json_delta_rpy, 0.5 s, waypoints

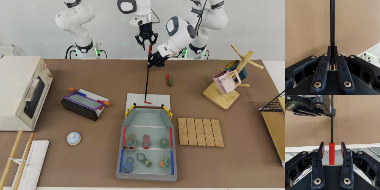R 162 41 124, 23 13 -96, -9 -98 -16, 40. L 250 49 60, -10 -58 -81, -8 -81 59, 8. Camera 1060 -9 886, -58 1 -82, 1 100 1

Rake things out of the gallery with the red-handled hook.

{"right": {"position": {"x": 1.3, "y": -2.2, "z": 0.6}, "rotation": {"roll": -0.4, "pitch": -0.4, "yaw": -0.1}, "grip": 0.45}, "left": {"position": {"x": 0.0, "y": -2.0, "z": 2.0}, "rotation": {"roll": 0.0, "pitch": 0.1, "yaw": 0.1}, "grip": 0.00}}
